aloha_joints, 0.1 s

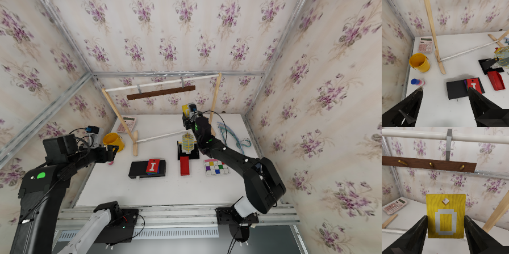R joints 33 93 62 30 14 -4, 452 -63 312, 95 32 -2, 32 -95 8, 63. L joints 10 49 65 -58 12 10, 245 314 292, 76 -7 -64, -9 -100 0, 82. Camera -56 -60 791, 64 -2 -77, -2 -100 1
[0.178, 0.848, 1.134, -1.004, 0.213, 0.179, 0.89, 0.569, 1.623, 1.084, 0.516, 0.248, -0.063, 0.69]

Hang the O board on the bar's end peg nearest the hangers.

[0.179, 0.857, 1.130, -1.001, 0.209, 0.178, 0.89, 0.540, 1.647, 1.127, 0.626, 0.266, -0.036, 0.58]
